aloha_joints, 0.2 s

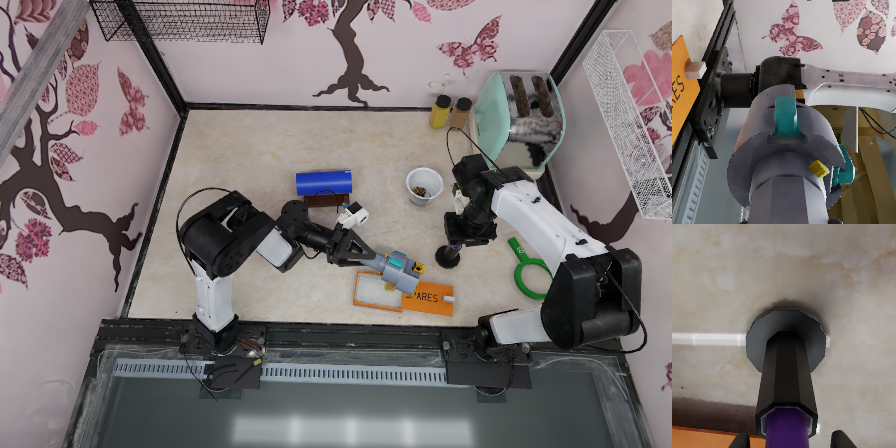R joints 15 82 59 -67 -1 12, 225 -248 105, -1 0 -100, 3 -100 -1, 36. L joints -37 112 31 84 75 -93, 165 -30 142, -39 -92 0, -1 0 100, 34. Camera -130 20 875, 46 3 -89, 3 -100 -2
[-0.653, 1.954, 0.546, 1.470, 1.305, -1.625, 0.36, 0.266, 1.429, 1.023, -1.166, -0.011, 0.207, 0.39]

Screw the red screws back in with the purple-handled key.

[-0.653, 1.954, 0.546, 1.470, 1.305, -1.625, 0.00, 0.265, 1.429, 1.026, -1.169, -0.011, 0.207, 0.34]
